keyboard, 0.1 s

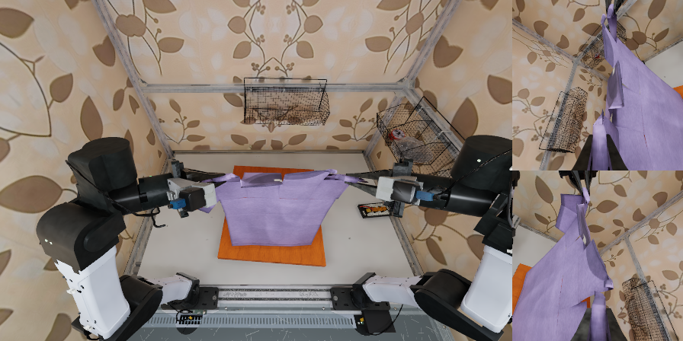R 188 339 252, -89 23 39, 13 -70 70, 12. L -77 341 258, 88 24 42, 10 76 -64, 12. Camera 913, -1 78 63, 100 1 0

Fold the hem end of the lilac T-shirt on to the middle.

R> f6 w10 k2 x12 L> f6 w8 k2 x12
